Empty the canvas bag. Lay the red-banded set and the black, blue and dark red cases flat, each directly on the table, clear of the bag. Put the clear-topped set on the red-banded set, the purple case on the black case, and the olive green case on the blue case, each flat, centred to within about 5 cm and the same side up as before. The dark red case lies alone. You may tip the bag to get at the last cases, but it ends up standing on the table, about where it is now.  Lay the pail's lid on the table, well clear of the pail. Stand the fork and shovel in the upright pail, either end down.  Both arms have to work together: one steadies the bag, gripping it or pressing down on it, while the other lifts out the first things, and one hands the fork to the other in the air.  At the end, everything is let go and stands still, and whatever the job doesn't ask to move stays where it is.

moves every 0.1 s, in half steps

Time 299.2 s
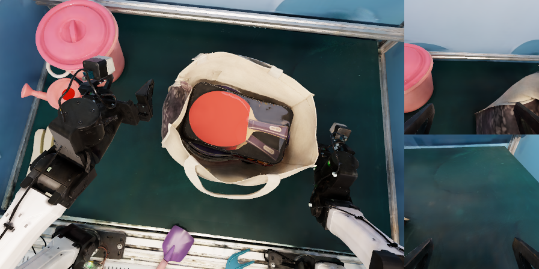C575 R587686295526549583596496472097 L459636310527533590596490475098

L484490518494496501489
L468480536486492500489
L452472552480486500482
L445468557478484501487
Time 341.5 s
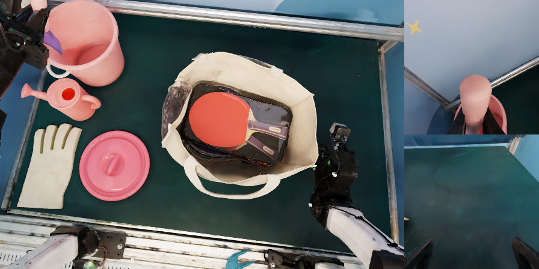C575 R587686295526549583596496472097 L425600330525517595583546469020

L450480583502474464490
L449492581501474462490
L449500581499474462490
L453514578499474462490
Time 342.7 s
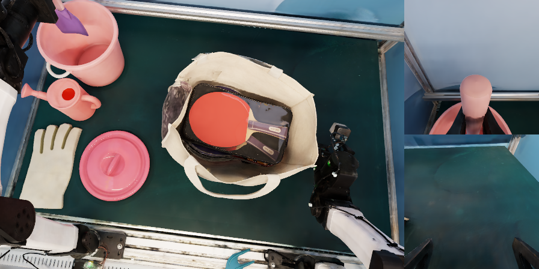C575 R587686295526549583596496472097 L415619360511524597599504488020

L505576542494506503490
L508578545495506505490
L510578547495508505490
L510574549495508507490
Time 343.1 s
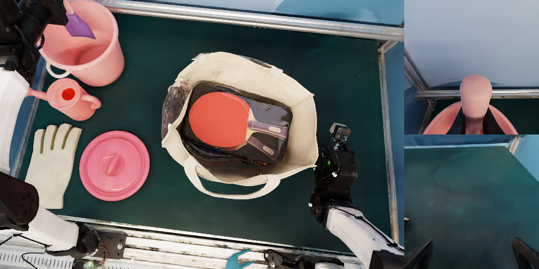C575 R587686295526549583596496472097 L416630367513528595599503485020

L512574547493510507490
L514570549495510507490
L516564544495510507490
L515570538495508507490
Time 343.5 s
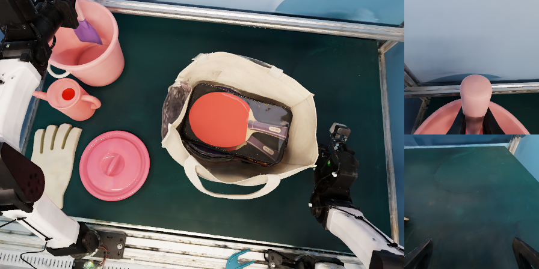C575 R587686295526549583596496472097 L416643373516534593598503482020

L512578533493508505490
L510580529491506505490
L509576521491506505490
L508570513493504505490
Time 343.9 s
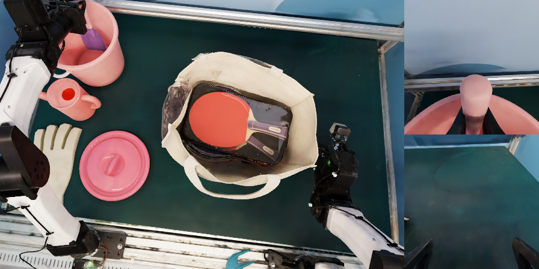C575 R587686295526549583596496472097 L416654376517540590598502481020

L509552505495504505490
L508542501
L508538499497502504531
L508536499496502502531
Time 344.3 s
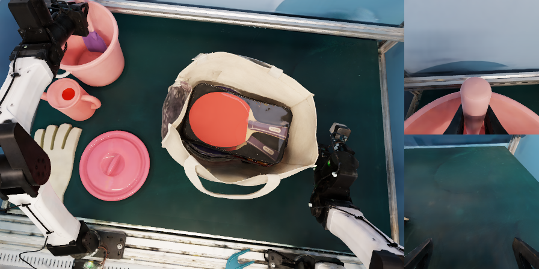C575 R587686295526549583596496472097 L416657377517540590598502480036

L508532499496502502525
L508536497494502503500
L507540495492502503500
L507542495490502503500
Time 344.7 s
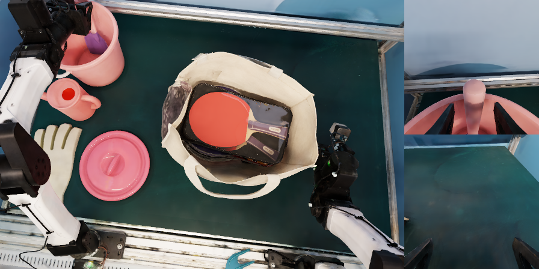C575 R587686295526549583596496472097 L416657377517539590598502480049

L507540495490502503500
L504504483492502503500
L498470468494502501500
L493436459
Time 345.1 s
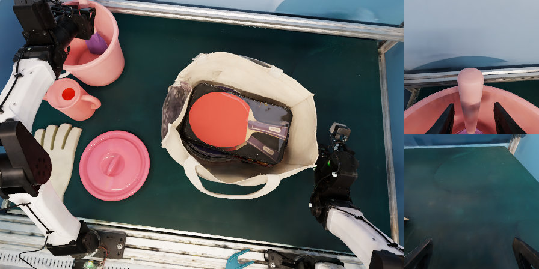C575 R587686295526549583596496472097 L417660375518543588598502479049

L492400451
L492392455
L491404461506500501500
L489434473
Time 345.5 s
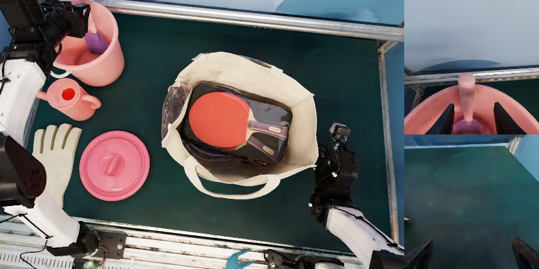C575 R587686295526549583596496472097 L417651371519543588598502478049

L492460481
L492468485
L490464487
L491462489
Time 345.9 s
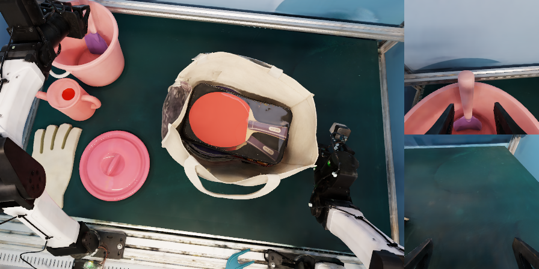C575 R587686295526549583596496472097 L417651370519544588598502478049

L491462489
L493460491
L497460494506500501500
L500470498506500501500
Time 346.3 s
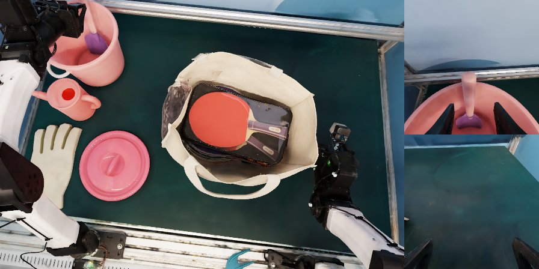C575 R587686295526549583596496472097 L416647369518543588598503479049

L500486502
hold
L500506502
L500506502
L500504502
L500504502
L500504502
L500504502
L500504502
L500504502
L500504502
R489502475493490495500 L500504502
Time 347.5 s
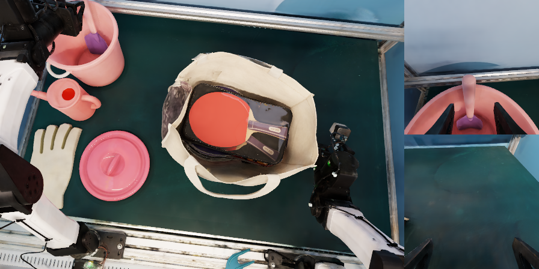C575 R587686295526549583596496472097 L416646369518542589598503479049

R480504450487480492500 L500504502
R471506425480472488491 L500504502
R465510416476470487491 L500504502
R463520412472468485490 L500504502
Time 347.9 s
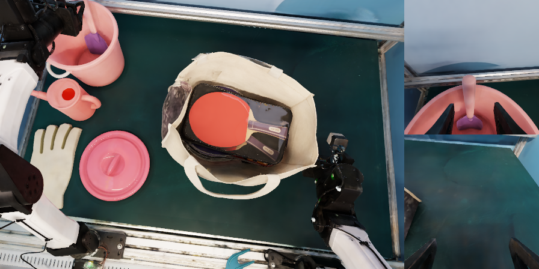C575 R584683285520551584598489483087 L416645369518542589598503479049

R460532406468468484495 L500504502
R460538402466466484492 L500506502
R458540400464466484495 L500506502
R460536404464468482492 L500506500
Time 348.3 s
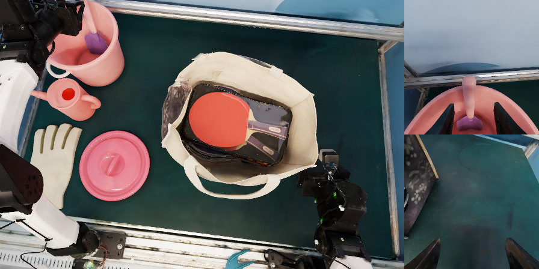C575 R579682273513556582598479498078 L416645369518542589598503479049

R460532404463468480495 L500506500
R462528406463470480492 L500506500
R464522406463472478494 L500506500
R461520410461474481492 L498506500
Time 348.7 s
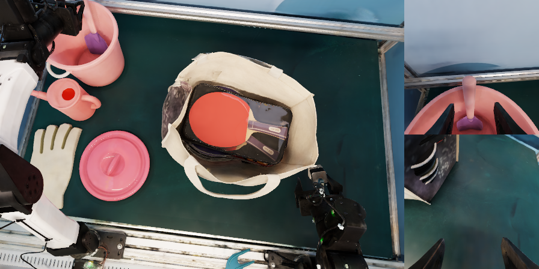C575 R573681262507562578594470515068 L416645369518542589598503479049

R457514415463474480495 L498506500
R454516419461474481492 L498506500
R454518421461474479494 L500506500
R455514427461472479492 L500506500
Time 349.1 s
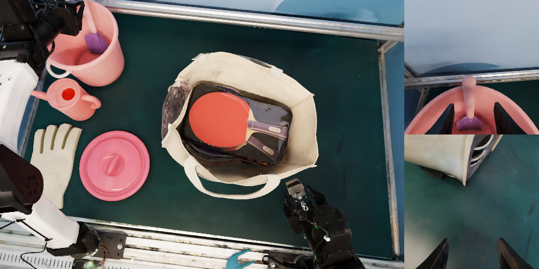C575 R564681253499571570587466536059 L416645369518542589598503479049

R455510433465474480495 L500506500
R456506437467474480494 L500506500
R454504439469474480500 L500504500
R455502443473474479500 L500504500
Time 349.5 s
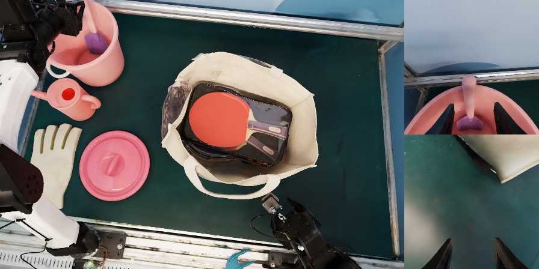C575 R552682242491583555569466564051 L416646369518542589598503479049

R455500445473474481500
R455498445476476483500
R453496443476476483500
R452496441478474483500
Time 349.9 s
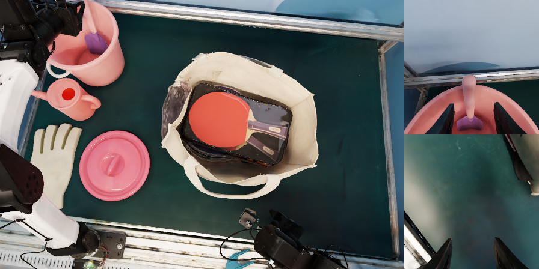C575 R541682234488590541551470581051 L416646369518542589598503479049

R452496441478474483500
R454496441477472481500
R452494439477470481500
R452494435479468478500
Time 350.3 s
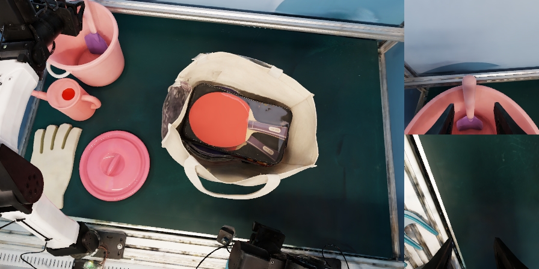C575 R531682225491595529531475592051 L416646369518542589598503479049

R452496433479466478500
R453494433479464478500
R455496433479464476500
R457496433481464474500
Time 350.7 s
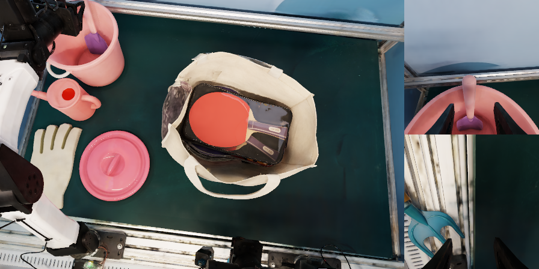C575 R521682215495598519510481598051 L416646369518542589598503479049

R459496430481462474500
R463496432481462474500
R470496439483466474500
R486496451485472476500
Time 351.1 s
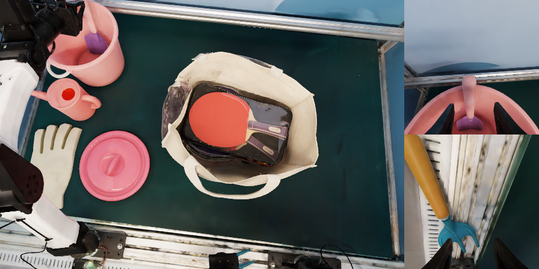C575 R511682206500599512491488599051 L416646369518542589598503479049

R495502460489476475500
R504504465491478475500
R506506467491480475500
R508506471493482477500
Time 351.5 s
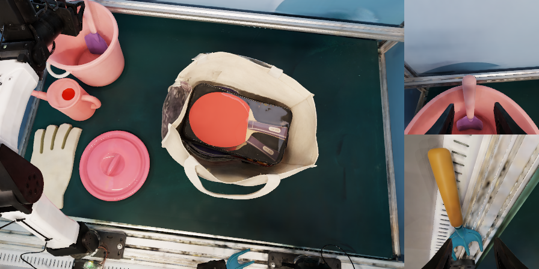C575 R507683201506599508480493598051 L416646369518542589598503479049

R514502480496488480500
R516500484496490480500
R516500484496490480500
R514500484496490480500
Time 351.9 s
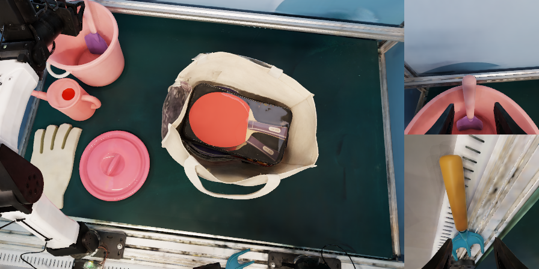C575 R505684199509599507475495597051 L416646369518542589598503479049

R514502482496488480500
R516502482496488480500
R518500486496492482500
R521498491496494484500
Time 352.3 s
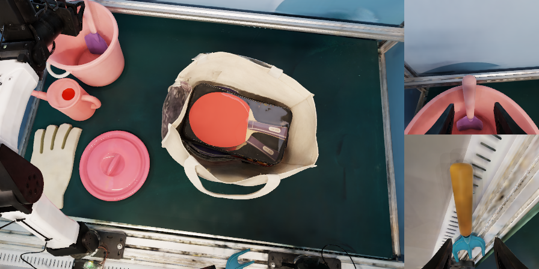C575 R503685197511599506471497596051 L416646369518542589598503479049

R524496495498496484500
R524494495498496486500
R524496495498498486500
R526496497498498486500
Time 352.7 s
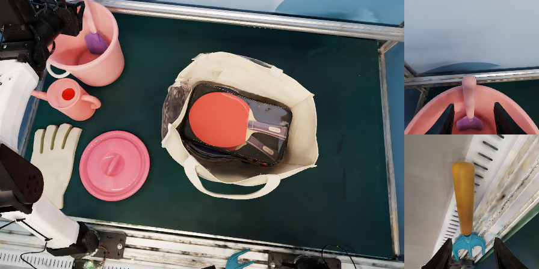C575 R504685197513599506471498596051 L416646369518542589598503479049

R522496497499498488500
R518498498499498490500
R510498499499498494500
R506500499
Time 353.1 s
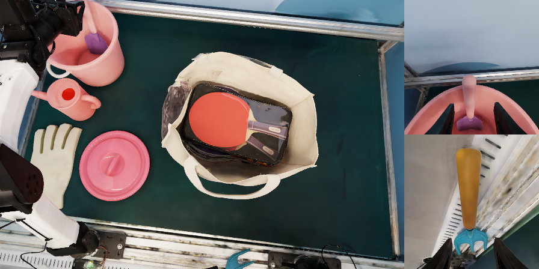C575 R506684197517598506470500595051 L416646369518542589598503479049

hold
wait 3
R498520496
R497540494
R497554492500502502500
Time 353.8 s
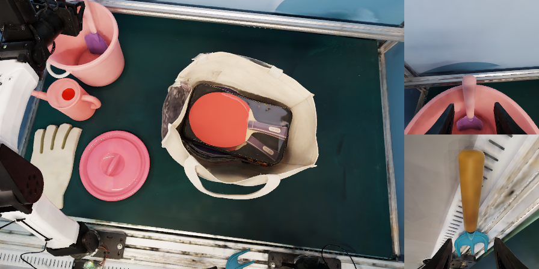C575 R506687196518598506469500595051 L416646369518542589598503479049

R501562494
R498554496
R494546497500506504500
R492540499500506504500
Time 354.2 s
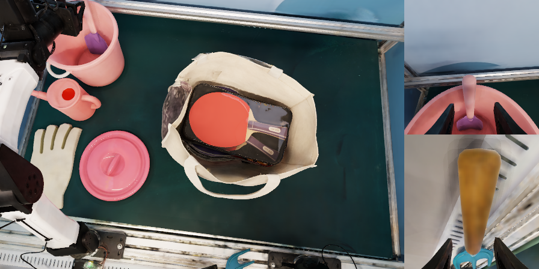C575 R507694196519598506468500595051 L416646369518542589598503479049

R494540499500504504500
R498530500
R500522500
R502518500500504502460
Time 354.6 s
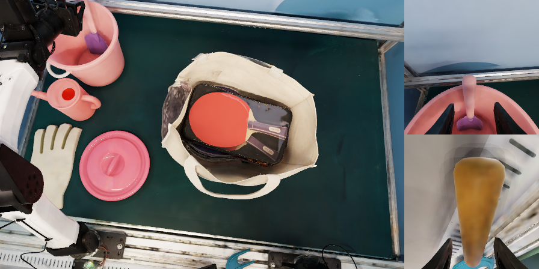C575 R506696196518598506469500595051 L416646369518542589598503479049

R502518500500504502460
R502518498498504500468
R502518502500504500481
R504516501500504500481
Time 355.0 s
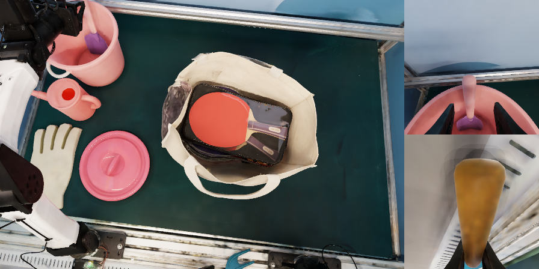C575 R506696196518598506469500595020 L416646369518542589598503479049

R504516501500504500481
R504500501
R504484501
R502470502
R502458502
R500460502
R500466502
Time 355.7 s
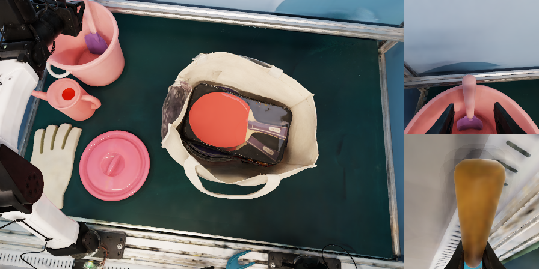C575 R506694195519598506469501595021 L416646369518542589598503479049

R502472502
R502474502
R500476502
R498476502
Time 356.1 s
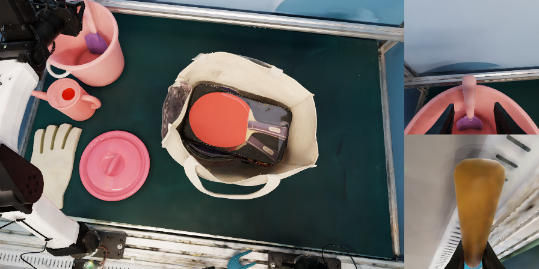C575 R507693195519598506469501595021 L416646369518542589598503479049

R496478502
R496486502
R500496502
hold
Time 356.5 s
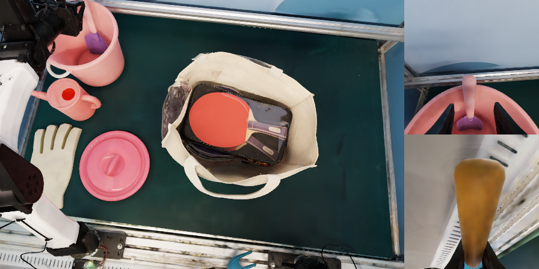C575 R506691195518598505470500595021 L416646369518542589598503479049

hold
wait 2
R493484511502504514490 L516488480504506500500
R487466522504508530490 L531476460506514499500
R480450531503512544490 L545462438510518499500
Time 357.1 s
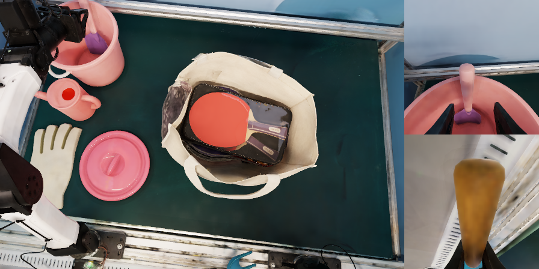C575 R506687196510599505472498596020 L417652365520547586597501477049

R476446537504516550490 L554424429518524500500
R477450539506516550490 L559406424522524499500
R481454541506516548490 L559410424522526499500
R481454541504516548490 L557432420516524498500
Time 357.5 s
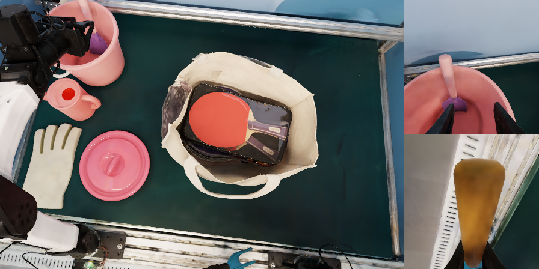C575 R506677201486599505481492598020 L423646354528544585595501468049

R479452541504516550490 L556450418512524499500
R475452539504516552490 L556454418510524499500
R474452537505514554490 L556452418510524499500
R470450538505514556490 L554450417512524497500
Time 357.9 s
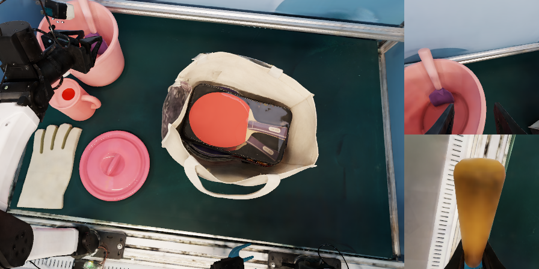C575 R508669207464593508491488599020 L430644342536543582592500460049

R468446538503516556490 L554456413510524497500
R464442539503514558490 L554462411508524497500
R462440537503514558490 L554464411508524497500
R462438537503514560490 L554466411508524497500
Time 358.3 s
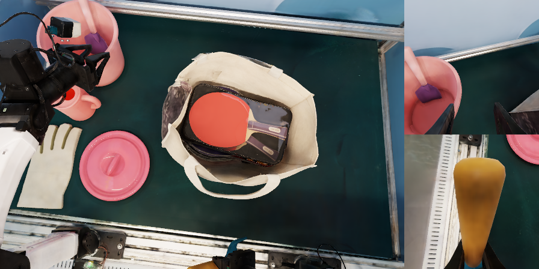C575 R508662212444582514504486599020 L436642330545542579587499451049

R458432535503514560490 L554468411508522497500
R456426538504514562490 L552468411507522495500
R455420540504514564490 L552470411507522495500
R453416542504516564490 L549470409507522495500
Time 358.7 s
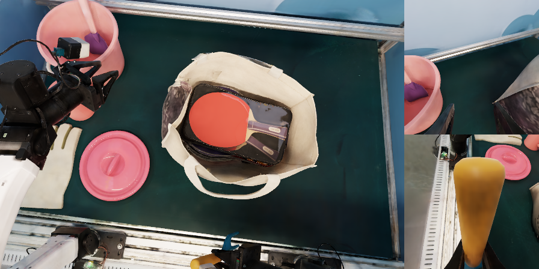C575 R508656218428566520515487598020 L443640318552540576583499444049

R451412544504516566490 L549472409505522495500
R447408547504516566490 L547474410505522495500
R448406551506516566490 L546476412505522495500
R450402552508516564490 L546482412505522495500
